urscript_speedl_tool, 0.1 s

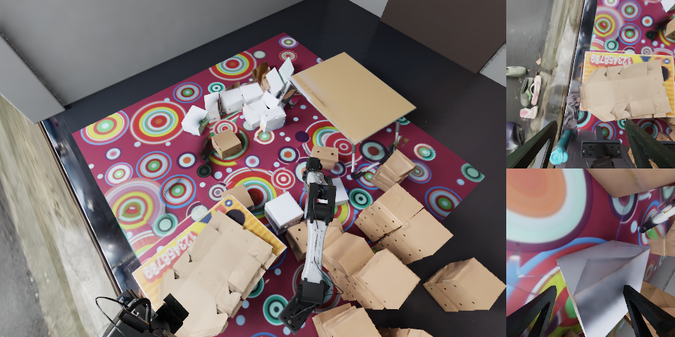R 352 1202 597, 53 84 16, 84 -54 5, 92. L -243 753 11, -36 88 31, 68 2 73, 92. Camera 1260, 0 86 51, 100 0 0

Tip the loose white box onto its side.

speedl(in_tool([0.052, -0.067, -0.031, 0.00, 0.00, 0.00]), a=5) # right
rq_move(0) # right
speedl(in_tool([0.000, 0.000, 0.000, 0.00, 0.00, 0.00]), a=5) # left
rq_move(0) # left
